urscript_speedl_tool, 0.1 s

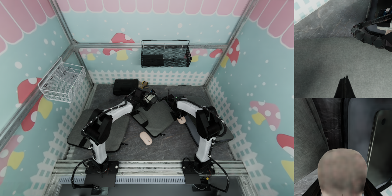R 278 833 481, 41 91 12, 86 -42 28, 57. L 46 752 550, 59 66 47, 62 0 -78, 0. Camera 896, 2 78 63, 100 -2 0

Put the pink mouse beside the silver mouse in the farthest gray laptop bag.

speedl(in_tool([-0.027, 0.061, 0.060, 0.00, 0.00, 0.00]), a=5) # right
rq_move(109) # right
speedl(in_tool([0.000, 0.000, 0.000, 0.00, 0.00, 0.00]), a=5) # left
rq_move(255) # left
